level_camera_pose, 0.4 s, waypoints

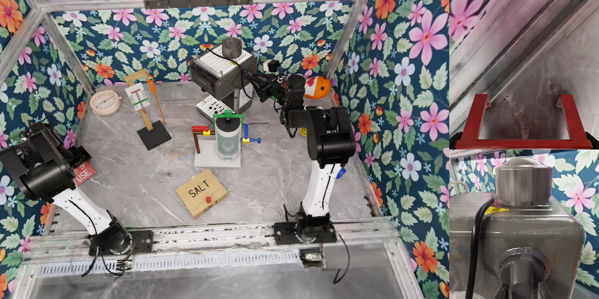R 103 649 715, -70 0 71, 71 1 70, 21. L -578 842 438, -14 98 12, 68 0 73, 91. Camera 875, -1 85 53, 100 1 0
R526662429430500571571501570021 L355710360486598512568500573091

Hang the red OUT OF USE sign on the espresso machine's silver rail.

L355711360486598514569500573091
